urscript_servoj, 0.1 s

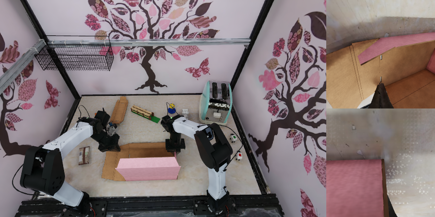R joints 32 111 75 -64 -5 30, 256 -133 30, -19 -1 -98, 0 -100 1, 8. L joints -13 92 64 -60 25 -14, 260 169 92, -4 -42 -91, 2 -91 42, 0. Camera -143 -54 879, 65 -2 -76, -3 -100 0
servoj([0.5528, 1.9400, 1.3094, -1.1213, -0.0945, 0.5274]) # right
rq_move(232) # right
servoj([-0.2206, 1.6001, 1.1235, -1.0430, 0.4355, -0.2389]) # left
rq_move(255) # left

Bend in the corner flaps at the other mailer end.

servoj([0.5564, 1.9332, 1.2993, -1.1200, -0.0972, 0.5377]) # right
rq_move(255) # right
servoj([-0.1781, 1.7310, 1.2673, -1.0360, 0.4307, -0.1814]) # left
